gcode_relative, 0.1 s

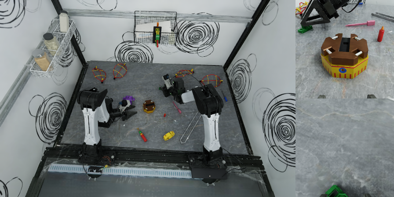R 500 -68 33, 68 53 -50, 62 -79 0, 38. L 299 122 36, 35 -92 -18, -93 -36 1, 43. Camera -197 24 930, 55 1 -84, 4 -100 1

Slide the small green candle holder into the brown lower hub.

T1 G91 G1 X-0.9 Y0.6 Z-0.6 A0.0 B0.1 C0.0 S37.2
T2 G91 G1 X0.0 Y0.0 Z0.0 A0.0 B0.0 C0.0 S44.1
